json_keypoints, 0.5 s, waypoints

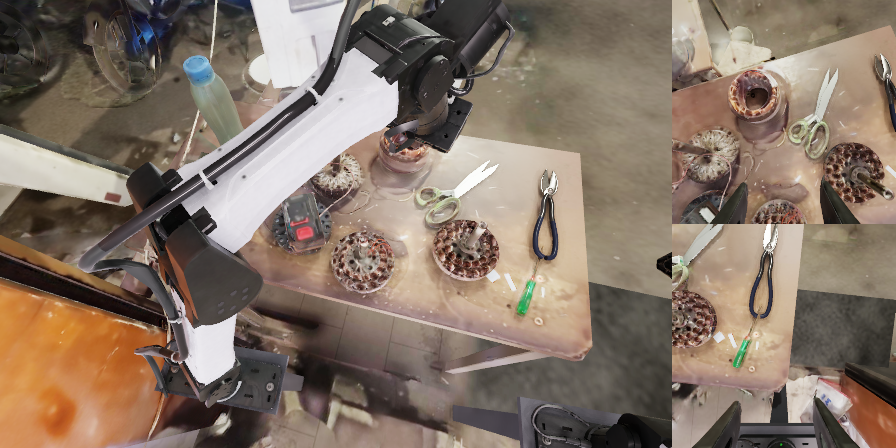R 218 -307 238, 41 0 -91, 1 -100 0, 49. L 396 14 247, 51 -20 -84, -39 -92 -2, 49. Camera 20 70 647, 43 13 -89, 16 -98 -6
{"right": {"points": [168.5, -307.7, 347.5, 217.7, -272.8, 238.2, 218.5, -341.8, 238.3]}, "left": {"points": [334.5, 37.3, 347.4, 382.4, -17.8, 246.1, 409.0, 45.4, 247.5]}}

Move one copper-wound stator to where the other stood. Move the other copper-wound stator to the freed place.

{"right": {"points": [168.4, -307.7, 347.5, 217.7, -272.2, 238.2, 218.5, -342.4, 238.3]}, "left": {"points": [349.2, 48.6, 325.4, 386.1, -5.6, 219.1, 415.1, 57.6, 219.7]}}
